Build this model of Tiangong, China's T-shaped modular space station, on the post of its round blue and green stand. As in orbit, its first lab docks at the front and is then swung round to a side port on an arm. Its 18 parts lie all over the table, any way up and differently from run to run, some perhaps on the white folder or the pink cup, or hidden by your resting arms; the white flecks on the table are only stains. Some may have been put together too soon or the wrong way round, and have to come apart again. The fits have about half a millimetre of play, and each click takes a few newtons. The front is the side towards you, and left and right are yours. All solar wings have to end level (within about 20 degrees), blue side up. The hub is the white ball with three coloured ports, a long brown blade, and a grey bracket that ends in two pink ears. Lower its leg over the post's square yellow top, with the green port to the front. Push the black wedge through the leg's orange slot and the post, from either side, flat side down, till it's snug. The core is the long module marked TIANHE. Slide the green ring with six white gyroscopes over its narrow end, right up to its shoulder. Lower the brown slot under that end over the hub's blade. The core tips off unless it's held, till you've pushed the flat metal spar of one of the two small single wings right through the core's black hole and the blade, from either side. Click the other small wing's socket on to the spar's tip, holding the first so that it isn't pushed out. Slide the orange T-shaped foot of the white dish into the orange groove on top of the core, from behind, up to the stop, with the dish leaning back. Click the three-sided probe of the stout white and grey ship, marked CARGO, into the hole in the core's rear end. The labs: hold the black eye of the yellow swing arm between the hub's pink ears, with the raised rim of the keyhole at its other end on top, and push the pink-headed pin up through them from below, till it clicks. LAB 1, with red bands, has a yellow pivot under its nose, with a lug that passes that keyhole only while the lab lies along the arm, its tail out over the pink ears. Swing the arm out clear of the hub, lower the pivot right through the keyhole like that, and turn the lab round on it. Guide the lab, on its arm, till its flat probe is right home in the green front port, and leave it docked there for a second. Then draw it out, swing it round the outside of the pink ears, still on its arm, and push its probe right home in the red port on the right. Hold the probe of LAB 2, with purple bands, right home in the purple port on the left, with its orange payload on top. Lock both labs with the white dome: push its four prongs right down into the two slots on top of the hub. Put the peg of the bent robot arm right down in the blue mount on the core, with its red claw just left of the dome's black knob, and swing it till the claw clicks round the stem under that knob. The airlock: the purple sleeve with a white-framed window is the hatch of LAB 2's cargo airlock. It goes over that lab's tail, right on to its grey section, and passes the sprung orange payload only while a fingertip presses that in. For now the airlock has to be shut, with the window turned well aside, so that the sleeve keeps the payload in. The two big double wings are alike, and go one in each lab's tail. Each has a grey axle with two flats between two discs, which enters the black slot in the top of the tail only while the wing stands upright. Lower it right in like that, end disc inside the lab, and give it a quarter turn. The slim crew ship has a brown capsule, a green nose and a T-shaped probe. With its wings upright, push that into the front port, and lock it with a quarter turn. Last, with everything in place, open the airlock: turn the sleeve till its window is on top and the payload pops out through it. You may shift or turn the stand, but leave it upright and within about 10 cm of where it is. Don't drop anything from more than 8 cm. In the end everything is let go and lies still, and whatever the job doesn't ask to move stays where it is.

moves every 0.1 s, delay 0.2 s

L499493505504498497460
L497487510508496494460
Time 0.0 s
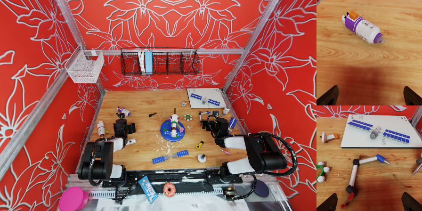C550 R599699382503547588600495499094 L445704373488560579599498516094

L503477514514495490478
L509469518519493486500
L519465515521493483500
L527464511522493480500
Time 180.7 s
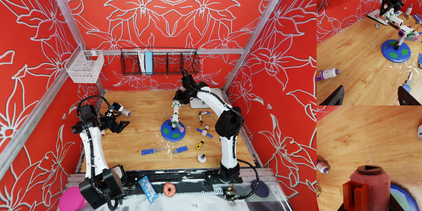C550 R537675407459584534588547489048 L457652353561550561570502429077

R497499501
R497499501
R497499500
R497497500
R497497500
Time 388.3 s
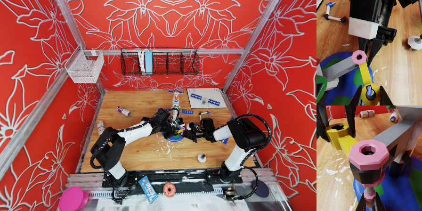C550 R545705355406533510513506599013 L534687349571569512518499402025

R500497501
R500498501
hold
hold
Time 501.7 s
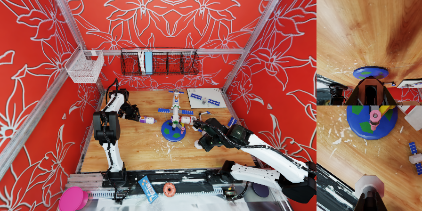C550 R563673329475592530578501562016 L473687375549587495514497599033

R496481507497498497490 L531479500498495495490
R493483510497498497490 L529480502500495495490
R491484514497499497490 L529482504501496495490
R486479521498499498490 L532483504501497495490
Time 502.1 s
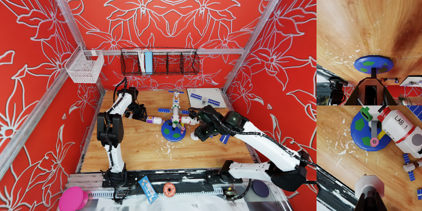C550 R557662336475592530578501562016 L484684372549587492514501599033

R490485515 L527483504502498495490
R490488516498499498490 L518484505502498495490
R489490518497499498490 L510485506502497495490
R483487527498499498490 L507485506502498495490
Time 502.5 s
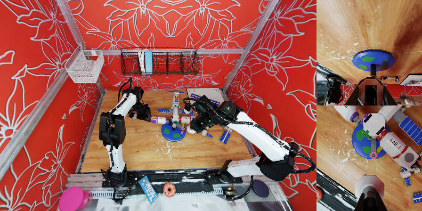C550 R551656343476592530578501562016 L491683371549587492513502599033

R488493519498499498490 L507486506502498495490
R489497519498498498490 L507486505502499495490
R489500521497498498490 L506488504502499496490
R484499530 L504491502501499497490
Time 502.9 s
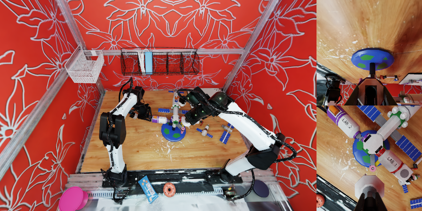C550 R545652352476592530578500563016 L493682372550586493511501599033

R488503522 L502495500
R490508517498499499490 L501497500
R493509513 L500497500
R491506517 L500498500
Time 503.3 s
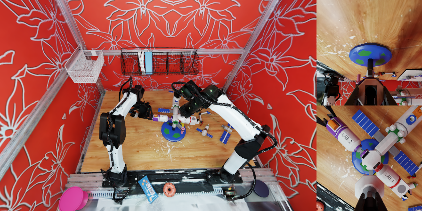C550 R539652361476593529578500563016 L494680373553585494510500599033

R490507518
R492506513
R493505509
R493503507
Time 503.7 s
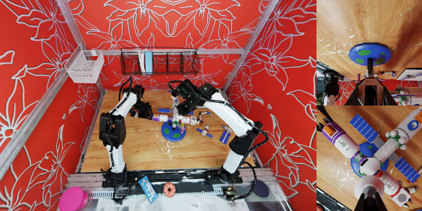C550 R537655366477593528578500563016 L494679373553585495510500599033

R492503507
R492505507
R492506507
R492505506
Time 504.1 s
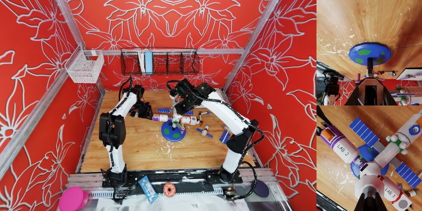C550 R535656368477593528578501563016 L494679373553584495510500599033

R492504506500498501490
R494503504
R496501502
R497500501
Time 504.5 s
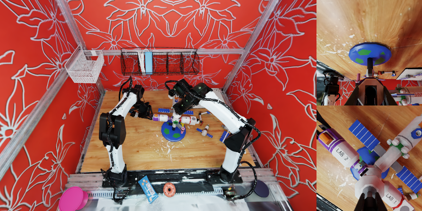C550 R533658370477593527578501563016 L494679373553584495510500599033

R498500500
R498500500
R498501500
hold
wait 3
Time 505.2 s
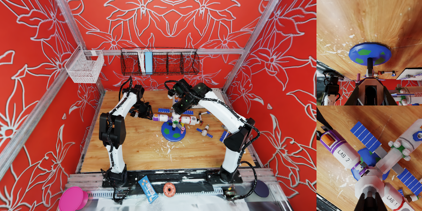C550 R532658370476593527577501564016 L494679373553584495510500599033

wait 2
L498501500499499502490
L496501499499499503490
L496500499499499503490
L496500500
L497500500
L498500501
hold
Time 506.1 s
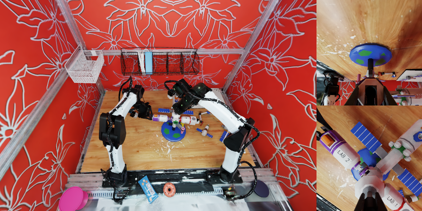C550 R532658370476593527577501564016 L493679373552585494510501600033

hold
hold
L500500501
L501500501500499501490
hold
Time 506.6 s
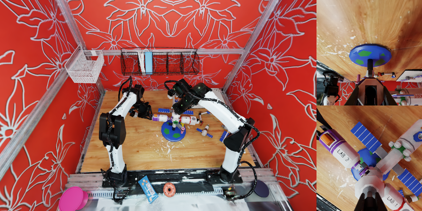C550 R532658370476593527577501564016 L493679373551586495510500600033

hold
hold
L502501501
L503501501
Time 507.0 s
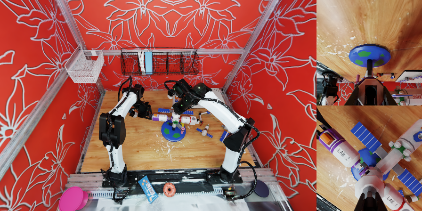C550 R532658370476593527577501564016 L493679373551586495508501600033

L503501501
L504501500
L504501500
L504501501
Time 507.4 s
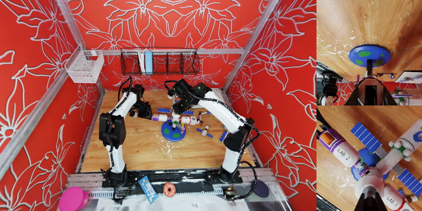C550 R532658370476593527577501564016 L493679373551586495508501600033

L503501501
L503501501
L502501501
L502501501
L502501501
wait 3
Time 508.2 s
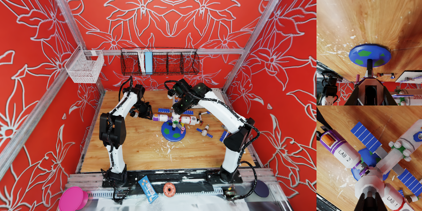C550 R532658370476593527577501564016 L494679373551586495508501600033

hold
L503502499499500499490
L506502499499500498490
L508502499
L509503498
L511503498
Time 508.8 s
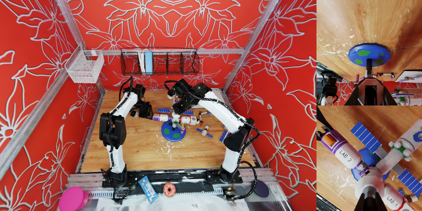C550 R532658370476593527577501564016 L494679373551586495508500600033

L512502499
L509503499
L505503499
L503503500
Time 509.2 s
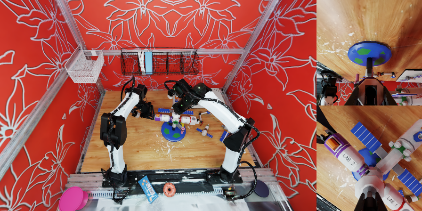C550 R532658370476593527577501564016 L497679373551586496509500600033

L502503500
L502503499
L502503499
L502502500
L502502500
L502502500
L502502500
L502502500
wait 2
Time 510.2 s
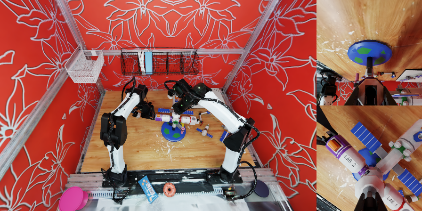C550 R532658370476593527577501564016 L498679373551586495508501600033

R502503502500501499490
R504505503
R504507504501502499490
R505508504
R504506505
R504500505503501501490
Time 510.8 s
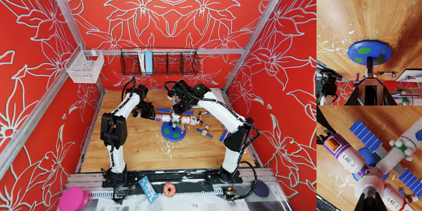C550 R532661370477594526577501564016 L498679373552585495508501600033

R503496504503501501490
R504495502503501501490
R503492501503501501490
R503493501503501501490
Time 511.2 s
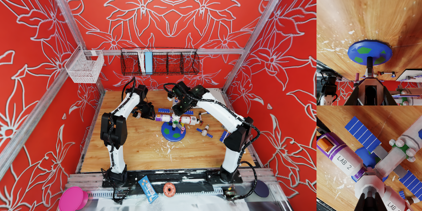C550 R533663371478594526577501563016 L498679373552585495508501600033

R502491501503501502490
R502491500503501502490
R502491500503500501490
R502492500
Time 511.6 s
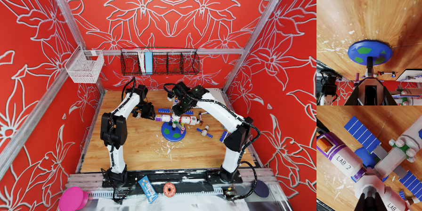C550 R533664371478594526577501563016 L498679373552585495508501600033

R502496500
hold
hold
hold
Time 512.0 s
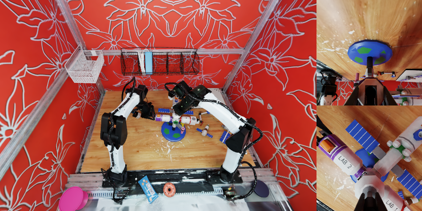C550 R533661371477593528578500563016 L498679373552585495508501600033

R499501499499500501490
R497502498
R497503498498499501490
R497504498
R497505498
R498506499
R497507498497499500490
R496507498497499500490
R496506498
R496506498
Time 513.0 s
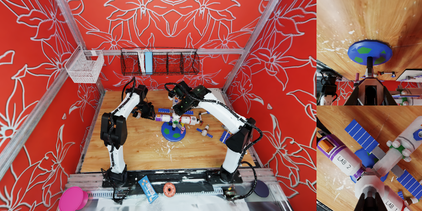C550 R533662371477593529578500563016 L498679373552585495508501600033

R496506498
R496506498
R496506498
R497506498
R498506499
R499505499
R499503499
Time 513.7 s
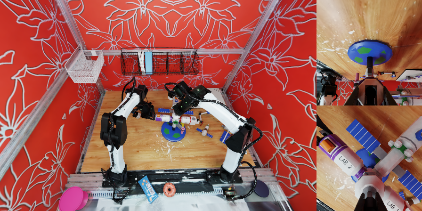C550 R533662371476593527577501563016 L498679373552585495508501600033

R500502499
R500502500
R500502500
R500502500
hold
R499498500
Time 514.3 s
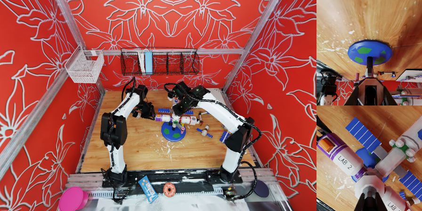C550 R533663371477594526577501563016 L498679373552585495508501600033

R500496500
R500496500
R500496500
R499496499
R499496499
R500497500
R500497500
R500497500
R499497500
R500497500
R501500500501500500490
R501504501502500500490
R501504501
R502507501
R502509501503501501490
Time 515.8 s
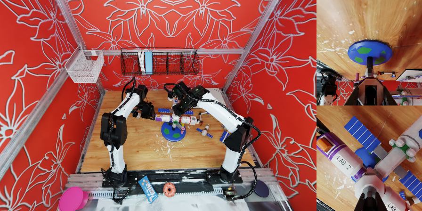C550 R533664371477594526577501563016 L498679373552585495508502600033

R502507501503501501490
R502507501503501501490
R503508502
R503509502
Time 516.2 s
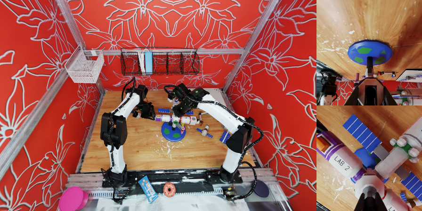C550 R533666371477593527577501563016 L498679373552585495508502600033

R502509502
R501508501
R501507501
R502507502
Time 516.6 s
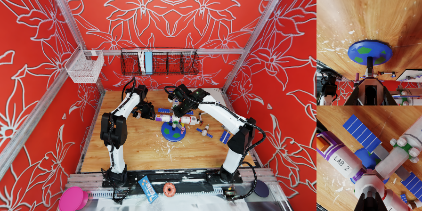C550 R533667371476593528577501563016 L498679373552585495508502600033

R502505502
R501503501
hold
hold
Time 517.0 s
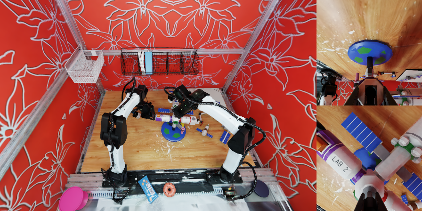C550 R533668371476593528577501563016 L498679373552585495508502600033

R502500502
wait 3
R500501500
R500502500
R501503500501500500490
R501504501
R501504501
